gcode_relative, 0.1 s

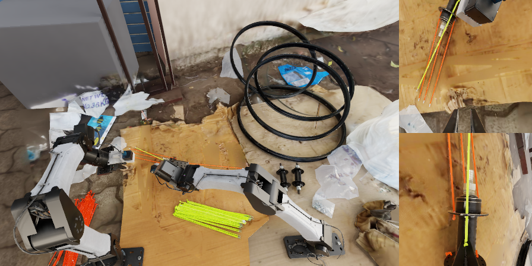R 340 134 49, 75 14 -65, 66 -28 70, 2. L 306 343 145, 23 -42 -88, -97 0 -25, 16. Camera -125 37 838, 64 -1 -77, -6 -100 -3

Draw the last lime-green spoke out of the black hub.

T1 G91 G1 X0.0 Y0.0 Z0.0 A-0.3 B0.2 C0.0 S20.2
T2 G91 G1 X0.0 Y0.0 Z0.0 A0.0 B0.0 C0.0 S15.8
